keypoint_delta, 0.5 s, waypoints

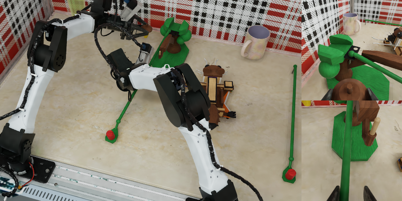R -2 872 856, 39 53 75, 90 -6 -43, 31. L -17 815 1028, 96 27 3, 4 -1 -100, 45. Camera 952, 0 77 64, 100 0 0

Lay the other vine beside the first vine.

R590420453497485510504490505 L500501500498499545502498455
